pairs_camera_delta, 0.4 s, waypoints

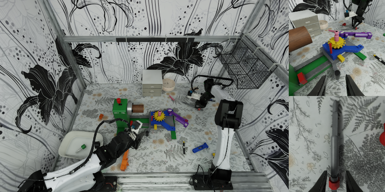R 396 71 1048, -18 52 83, 53 -66 53, 34. L -20 195 771, 59 -32 74, 77 48 -41, 31. Camera 884, 0 -64 -77

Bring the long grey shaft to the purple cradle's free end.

R: position x=-4 y=+12 z=+11 rotation rx=-1.0 ry=+0.3 rz=-0.1 grip=-1 | L: position x=+0 y=+0 z=+0 rotation rx=+0.3 ry=-0.2 rz=-0.6 grip=-1
